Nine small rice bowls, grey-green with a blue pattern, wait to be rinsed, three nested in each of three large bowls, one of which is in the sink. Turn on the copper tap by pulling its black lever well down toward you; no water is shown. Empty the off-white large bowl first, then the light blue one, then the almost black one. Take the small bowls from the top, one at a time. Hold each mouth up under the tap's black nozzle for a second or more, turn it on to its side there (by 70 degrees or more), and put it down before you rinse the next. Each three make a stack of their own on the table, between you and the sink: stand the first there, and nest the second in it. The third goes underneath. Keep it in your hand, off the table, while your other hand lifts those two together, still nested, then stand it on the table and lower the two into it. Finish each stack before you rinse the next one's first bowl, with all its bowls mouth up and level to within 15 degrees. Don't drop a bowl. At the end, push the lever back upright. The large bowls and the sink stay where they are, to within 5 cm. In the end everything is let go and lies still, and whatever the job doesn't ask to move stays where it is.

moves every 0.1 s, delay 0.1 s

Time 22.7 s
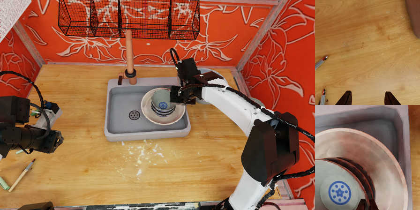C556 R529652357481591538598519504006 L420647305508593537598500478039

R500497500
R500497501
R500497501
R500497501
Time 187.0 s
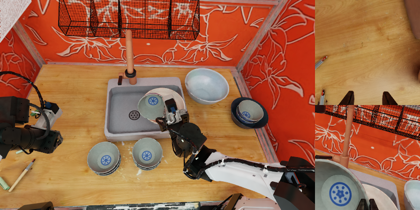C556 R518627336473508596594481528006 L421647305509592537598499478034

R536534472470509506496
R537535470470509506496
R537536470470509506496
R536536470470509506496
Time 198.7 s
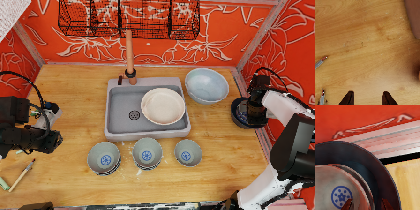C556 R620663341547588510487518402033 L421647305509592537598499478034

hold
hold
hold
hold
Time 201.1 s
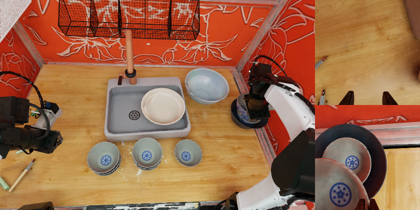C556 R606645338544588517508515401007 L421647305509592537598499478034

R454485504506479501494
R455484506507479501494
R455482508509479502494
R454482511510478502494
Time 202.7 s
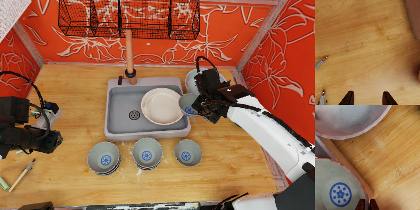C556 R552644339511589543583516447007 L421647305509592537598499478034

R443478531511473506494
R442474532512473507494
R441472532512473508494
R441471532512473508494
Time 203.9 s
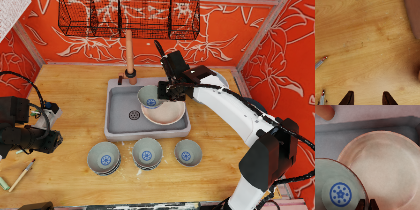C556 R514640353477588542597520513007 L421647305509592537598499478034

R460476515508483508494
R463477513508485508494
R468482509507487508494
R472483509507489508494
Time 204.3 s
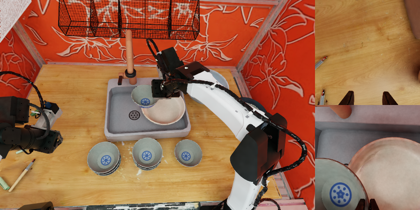C556 R507640355471588539595520524007 L421647305509592537598499478034

R474484509507491508494
R474484510507491508494
R473482511508492509494
R473481512509492509494
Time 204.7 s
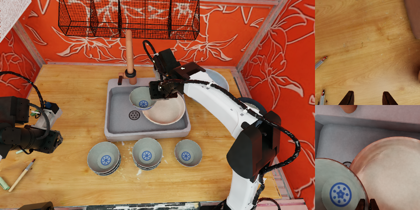C556 R505643355471589536594520528007 L421647305509592537598499478034

R473481512509492510494
R474479513509493510494
R476478513509494510494
R477476513509495510494
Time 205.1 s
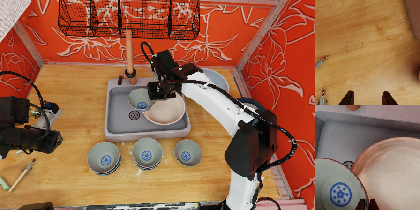C556 R504644355470589535593520531007 L421647305509592537598499478034

R478474512509496510494
R478474512509496510494
R478474512509496510494
R480477512509497509494
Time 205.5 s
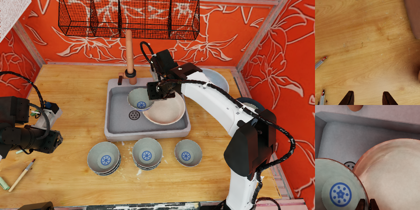C556 R502642355467587536592522533007 L421647305509592537598499478034

R486483509507498507494
R492490506505499504494
R497493504503500502494
R500495502
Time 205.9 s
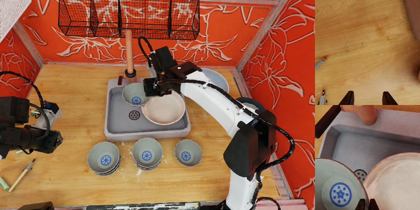C556 R498639357461583539590525536007 L421647305509592537598499478034

R501497501
R501497500
R501497500
R501498500
R501498500
R501498500
R501498500
R501498500
R501498500
R501498500
R501498500
R501498500
R501498500
R501499500
R501496499507499499494
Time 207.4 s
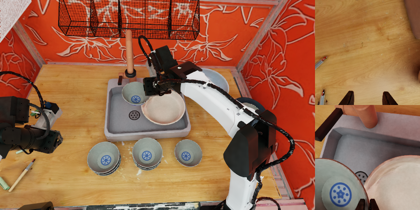C556 R498638358461583540590525536007 L421647305509592537598499478034

R501492498515499499494
R501490496522498499494
R499485498526498499494
R497482504529499500494
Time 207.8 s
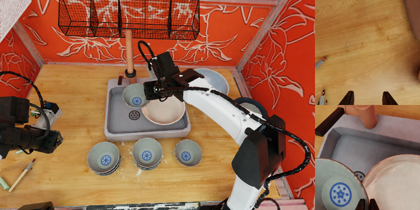C556 R499638354461578549589519542007 L421647305509592537598499478034

R497481508531499500494
R499483508531500500494
R499482508531500500494
R499479508532500500494
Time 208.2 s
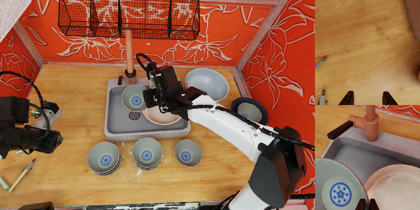C556 R498636353460563566588506548007 L421647305509592537598499478034

R498476508533500501494
R499475506533500501494
R499474505534500502494
R500473504534501502494
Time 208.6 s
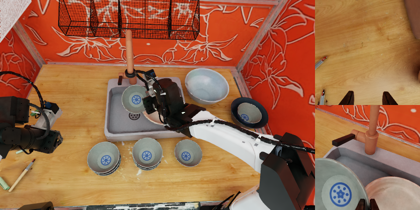C556 R498634352458545579586492551007 L421647305509592537598499478034

R501472503534501503494
R501470501534501503494
R502470500535500504494
R502472499534500504494
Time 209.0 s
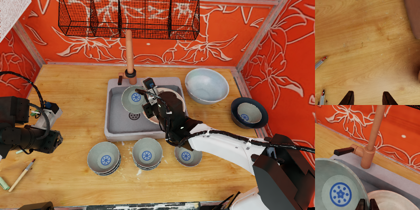C556 R497631351456522587584477549007 L421647305509592537598499478034

R502477499534500503494
R501484497532500502494
R502487495532500501494
R502486492532500502494
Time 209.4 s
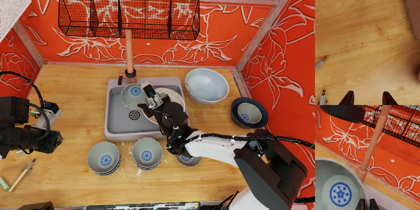C556 R497627352454497589583464542007 L421647305509592537598499478034

R503484490532499502494
R504485490525499503494
R505486490517499503494
R507489492511500503494
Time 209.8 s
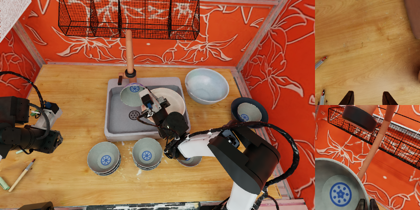C556 R496624351453477585583456534007 L421647305509592537598499478034

R507495494506500503494
R516507488496502503494
R525515481487504504494
R532516476480506506494
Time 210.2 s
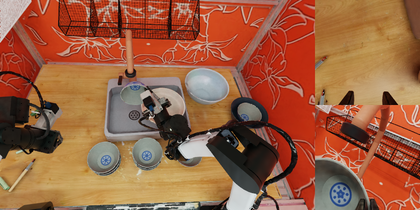C556 R499626348454479586583456534007 L421647305509592537598499478034

R534507475478508510494
R534508476477509511494
R534520478473510509494
R534532479470510506494
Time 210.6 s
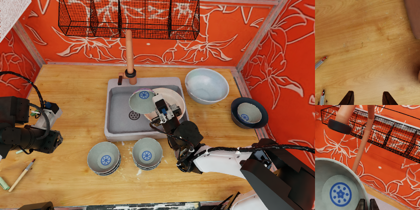C556 R509622339460490591589470535007 L421647305509592537598499478034

R535538478468510504494
R536541477468510504494
R536543475468510503494
R536545474467510503494
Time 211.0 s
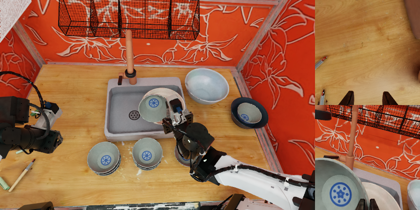C556 R519625333467510594593485534007 L421647305509592537598499478034

R536547472466509502494
R537546472467510502494
R537541472467510503494
R536535472469510504494
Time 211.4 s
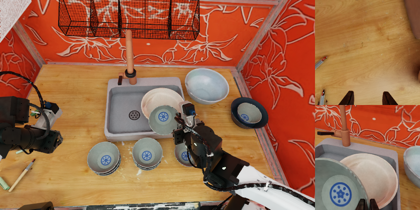C556 R529634325472536589595496531007 L421647305509592537598499478034

R536530472469510505494
R535529470470510505494
R535530469469509504494
R534531467469509504494
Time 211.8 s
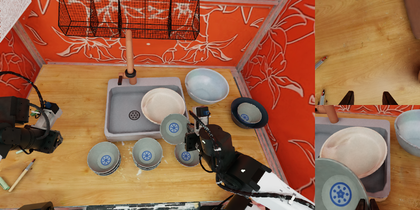C556 R540639318478556580597507522007 L421647305509592537598499478034

R533531466469508504494
R529534467470508505494
R526537468470507505494
R516530475477505504494
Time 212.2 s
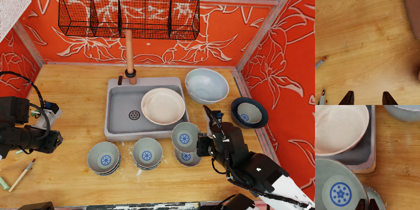C556 R550647311482574565598515510007 L421647305509592537598499478034

R509529480481503503494
R505529485485502503494
R505531487486502502494
R506529488488502501494
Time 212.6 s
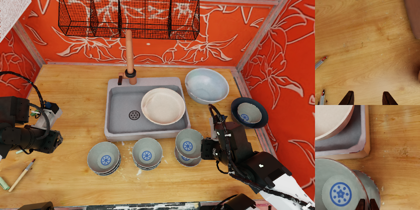C556 R553652308482581556598519505007 L421647305509592537598499478034

R504528489490501500494
R502525492492501500494
R502525493494501499494
R502523495495501499494
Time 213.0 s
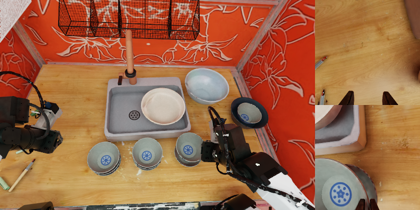C556 R554657307482583552598519504007 L421647305509592537598499478034

R502519496496501500494
R502518497496502500494
R502518497496501500494
R502520496496501499494
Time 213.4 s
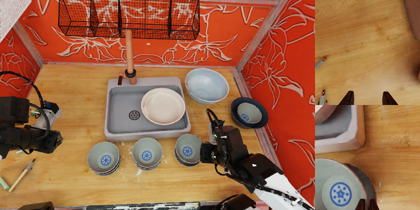C556 R554659307482583552598519504007 L421647305509592537598499478034

R502518496495501499494
R502515496495501499494
R503513496496502499494
R503511495496501500494
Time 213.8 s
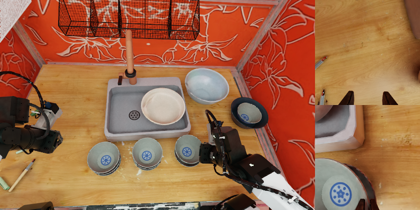C556 R553661307482583552598519504007 L421647305509592537598499478034

R503512495496501500494
R503510495496501499494
R501507496497501499494
R501504498
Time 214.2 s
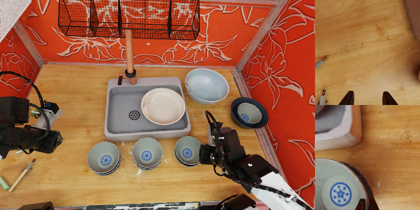C556 R554663306483585550598518503007 L421647305509592537598499478034

R501502498
R501502498
hold
hold
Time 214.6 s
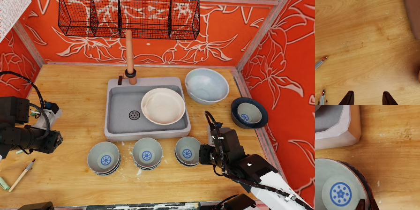C556 R554663306483585550598519502007 L421647305509592537598499478034

hold
hold
R500500499499500500520
R500500500499500500520
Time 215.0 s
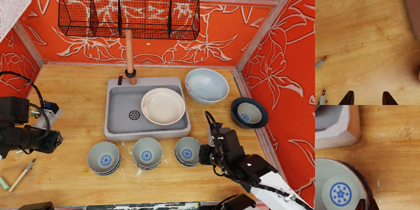C556 R554664306483585549598519502010 L421647305509592537598499478034

R500500500500500500516
hold
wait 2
R501487495
R502474490
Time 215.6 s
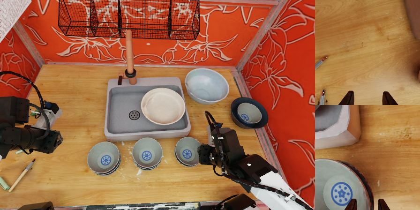C556 R554663306483585549598519501026 L421647305509592537598499478034

R510466492499507501500
R517466495498514501500
R527481499495521501500
R535493502494525500500
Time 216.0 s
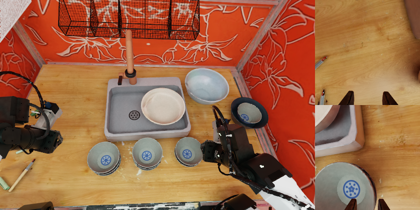C556 R556652306484583553597523493026 L421647305509592537598499478034

R538499506494527500500
R537499510496527500500
R535498513497527500500
R535497515498527501500
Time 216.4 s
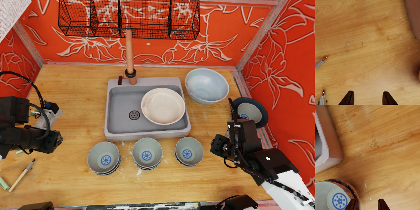C556 R567653309497586550591523466026 L421647305509592537598499478034

R535495517499527501500
R535493519501527501500
R535492520501527500500
R535493520501527500500
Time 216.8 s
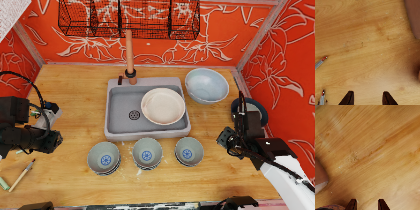C556 R577654314508589546578523441026 L421647305509592537598499478034

R536494520501527500500
R536494519501527500500
R536494518501528500500
R536494518501528500500
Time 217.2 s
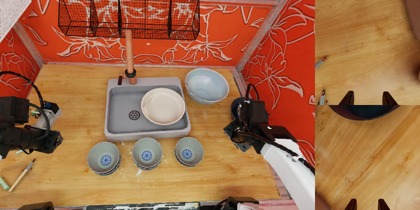C556 R586654321518590541559523423026 L421647305509592537598499478034

R537494517501528500500
R537495516500528500500
R537495516500528500500
R537496514499528500500
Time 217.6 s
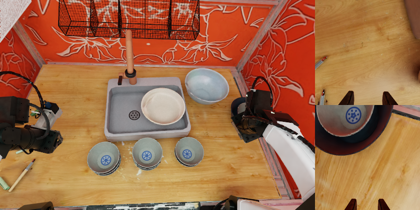C556 R596653328526590535535525410026 L421647305509592537598499478034

R536497511498528500500
R536498508496529500500
R525499502496521499500
R523500499495519499500
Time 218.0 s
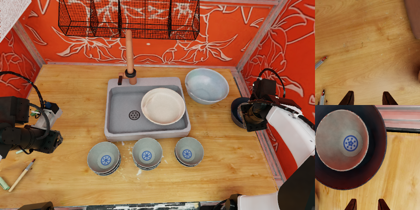C556 R606653335532591528510526404026 L421647305509592537598499478034

R521501496495518500500
R523501498494518500500
R518501496494514499500
R514503493494511499500
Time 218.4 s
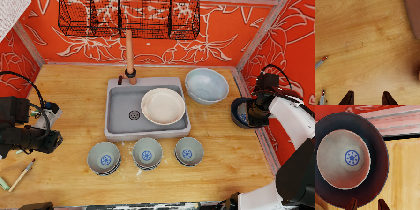C556 R611653338534591523495526404026 L421647305509592537598499478034

R512503492494510498500
R514504493494510498500
R514504494494509498500
R513504493494509499500
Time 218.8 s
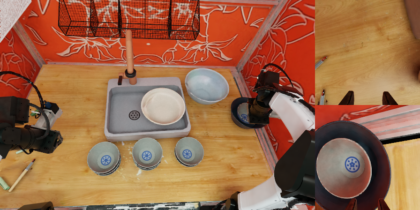C556 R613654339535592519487525404026 L421647305509592537598499478034

R513503493495508499500
R512503493495507498500
R509502492494505498500
R506501491494504498500
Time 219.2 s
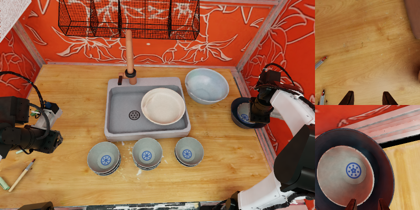C556 R615655340535592517482525405026 L421647305509592537598499478034

R505500491494503498500
R505501490494502498500
R505501490494502497500
R504501491495501498500
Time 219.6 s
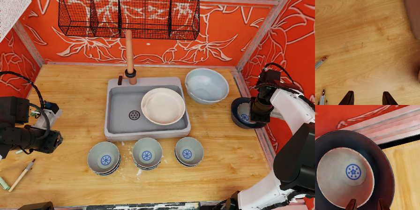C556 R616655339536592515480523405026 L421647305509592537598499478034

R503501493497501499500
R502500496
hold
hold
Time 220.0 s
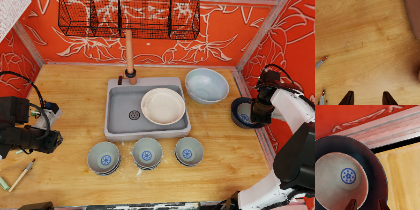C556 R617655337537592512479521404026 L421647305509592537598499478034

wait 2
R502509503499500498500
R505518505497500497500
R506525507497501496500
R505526508498501497500
R503522507499501497500
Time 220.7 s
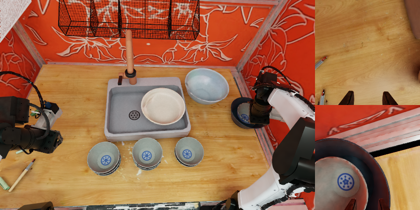C556 R619660339539592508479518404026 L421647305509592537598499478034

R501515505
R500514504
R499514503
R498515502
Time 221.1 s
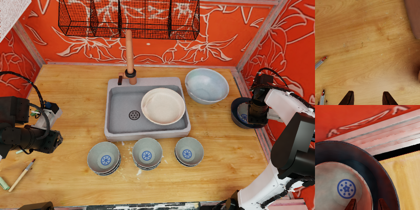C556 R620663341541591508478518404026 L421647305509592537598499478034

R497516502
R497516502
R497516502
R497514501
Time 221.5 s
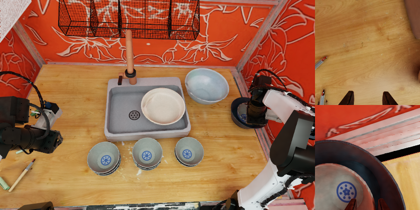C556 R620666341541591508478518404026 L421647305509592537598499478034

R496511500
R496508500
R496507499
R496507499
